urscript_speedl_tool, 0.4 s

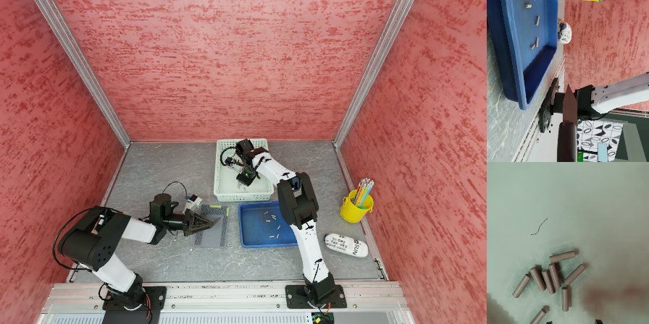R 10 841 593, -15 96 26, 53 -15 84, 24. L -126 786 350, 99 14 -4, 14 -99 2, 10. Camera 888, 0 77 64, 100 0 0

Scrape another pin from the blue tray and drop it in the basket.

speedl(in_tool([-0.071, -0.039, -0.171, 0.11, -0.16, -0.22]), a=5) # right
rq_move(190) # right
speedl(in_tool([0.000, 0.000, 0.000, 0.00, 0.00, 0.00]), a=5) # left
rq_move(255) # left
